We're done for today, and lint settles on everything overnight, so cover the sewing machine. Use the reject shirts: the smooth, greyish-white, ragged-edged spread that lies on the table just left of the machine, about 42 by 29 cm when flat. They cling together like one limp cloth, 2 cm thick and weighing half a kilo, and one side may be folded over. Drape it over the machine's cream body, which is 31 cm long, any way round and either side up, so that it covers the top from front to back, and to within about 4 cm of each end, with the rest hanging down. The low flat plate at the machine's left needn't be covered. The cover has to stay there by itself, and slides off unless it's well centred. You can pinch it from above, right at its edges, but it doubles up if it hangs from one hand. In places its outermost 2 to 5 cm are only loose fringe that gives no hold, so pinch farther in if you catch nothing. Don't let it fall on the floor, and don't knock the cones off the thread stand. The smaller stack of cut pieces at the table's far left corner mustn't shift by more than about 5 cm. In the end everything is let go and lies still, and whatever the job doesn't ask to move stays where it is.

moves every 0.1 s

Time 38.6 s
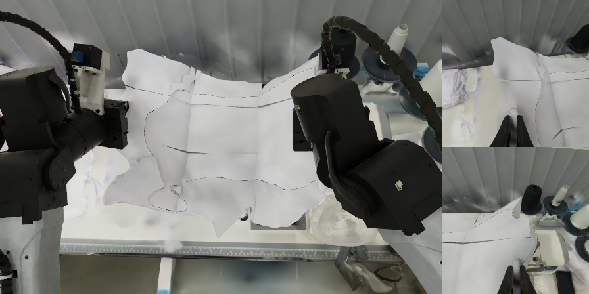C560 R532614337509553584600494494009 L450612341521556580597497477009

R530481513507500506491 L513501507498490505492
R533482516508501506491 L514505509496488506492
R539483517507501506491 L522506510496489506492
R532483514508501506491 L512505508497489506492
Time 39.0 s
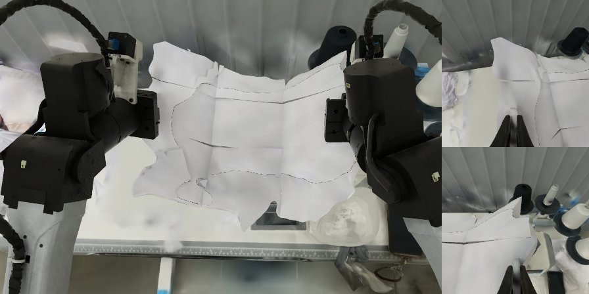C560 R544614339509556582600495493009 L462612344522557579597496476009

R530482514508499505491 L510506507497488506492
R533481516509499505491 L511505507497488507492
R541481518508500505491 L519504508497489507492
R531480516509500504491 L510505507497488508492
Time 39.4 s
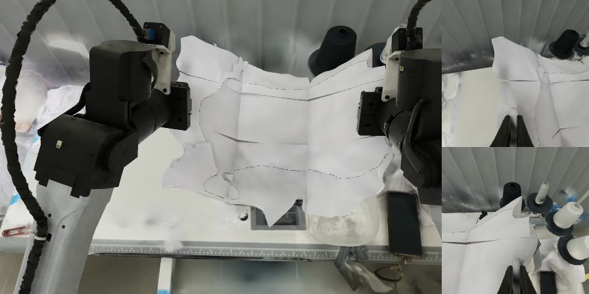C560 R556615341509558581600497491009 L474611346523558578597495475009

R529479518509499504491 L508508507497487508492
R532479520509498503491 L508507506497487509492
R540479523508499503491 L514505508498487509492
R534480519508500502491 L506506507498488510492
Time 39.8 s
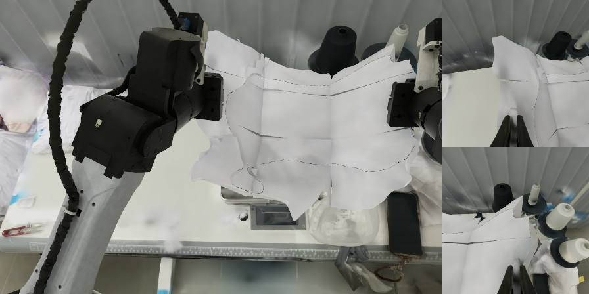C560 R567615344508559580600499491009 L486611349523559577597493476009

R532484519507499502491 L504512507497488510492
R534488520507499502491 L503516507495488511492
R543491522505500502491 L508516509495489511492
R533489519506500501491 L499514507496489511492
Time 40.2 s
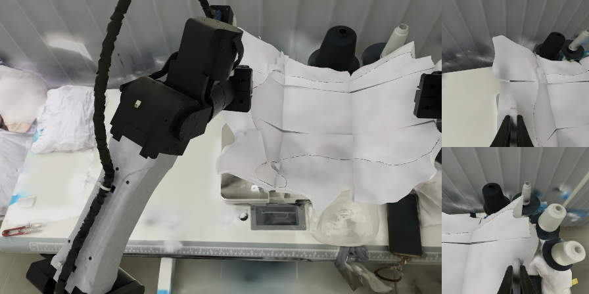C560 R577617348506562579600500492009 L497613353523561575597492476009

R524499519504500500491 L484527507495490512492
R517510519502500500491 L471537506493490513492
R518518521500501500491 L467542508493491513492
R522529520498502501491 L465540507495492511492
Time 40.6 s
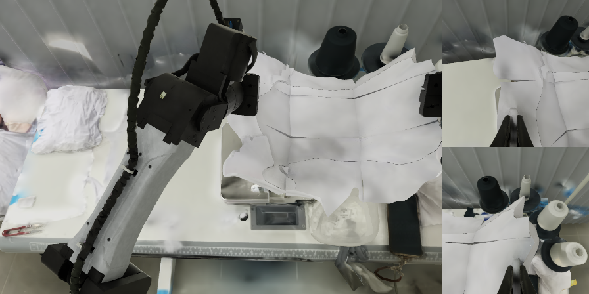C560 R580622350504566575600500494009 L496625356519569570598495479009

R524535519498503501491 L466534505499494509492
R520530515 L473525502501496507492
R515529513500502501491 L477523502501496507492
R510525513500501502491 L479522502500496507492
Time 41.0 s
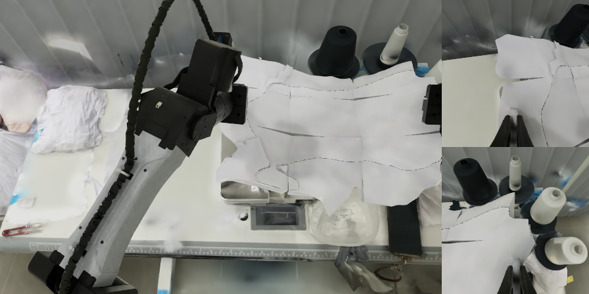C560 R587633351508570571599498490009 L492632357519569570598495479009

R507522512 L479524501499495508492
R505520512501499503491 L480523500499495508492
R504519511501499504491 L482520499499495508492
R502514511502499504491 L483518499498494508492
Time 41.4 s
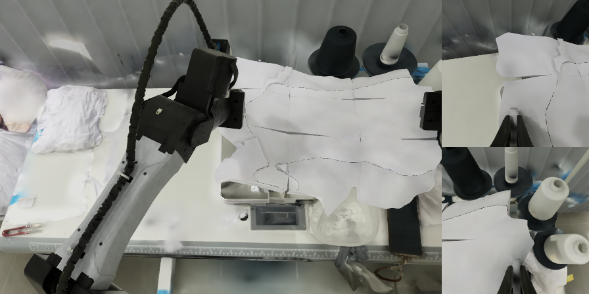C560 R588639352509572568599497489009 L491635357519569570597495478009

R501513510503499504491 L483517499498494508492
R500512510503499504491 L483518498497494508492
R500510510503498504491 L483519498497494508492
R499508510503498504491 L483519498497494507492
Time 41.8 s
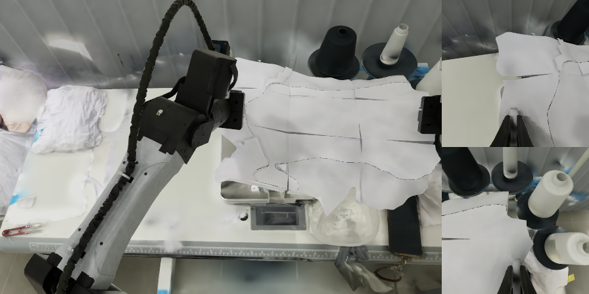C560 R589642352510573567599496490009 L491636358519569570597495478009

R499509510503499505491 L484519497497494507492
R499508509503499505491 L484518497497494507492
R499507509503499505491 L484517497497494508492
R499505509503499505491 L483517497497494508492
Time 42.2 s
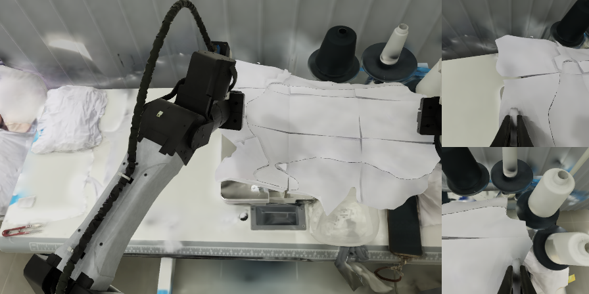C560 R589644352510574567599496490009 L491637358520568570597495477009

R499504509503499505491 L483517497496494508492
R499504509503499505491 L483517497496494508492
R499504509503499505491 L484517497496494508492
R498503509503499504491 L484516497496494508492
